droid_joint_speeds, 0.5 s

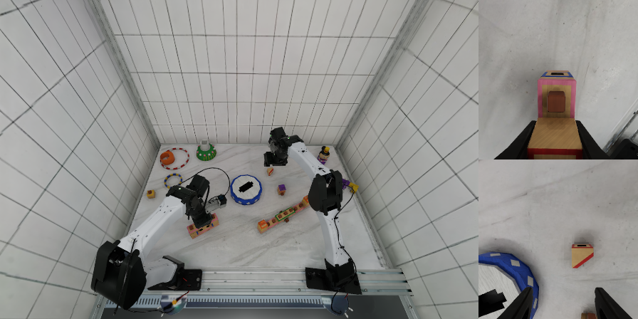R joints 26 136 129 -62 -5 12, 509 -104 108, 30 20 -93, 18 -97 -15, 56. L joints -22 71 53 -62 9 37, 200 193 123, 10 -21 -97, -87 -49 2, 31. Camera -129 61 893, 65 0 -76, 0 -100 0

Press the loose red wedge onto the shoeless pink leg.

[-0.01, 0.17, 0.20, -0.06, 0.07, -0.08, 0.40, 0.00, -0.01, 0.01, -0.01, 0.00, 0.00, 1.00]
